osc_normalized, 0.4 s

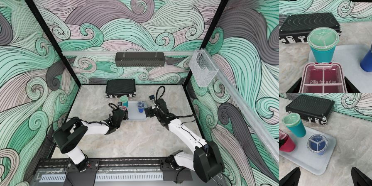R 342 -148 182, 74 33 -58, 41 -91 0, 88. L 370 74 103, 90 -9 -44, -10 -99 -1, 68. Camera -122 -56 898, 64 -2 -77, -1 -100 1

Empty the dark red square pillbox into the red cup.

[0.000, 0.000, 0.000, 0.000, 0.000, 0.000, -0.93, -0.001, 0.000, 0.001, 0.009, -0.003, -0.003, -0.23]
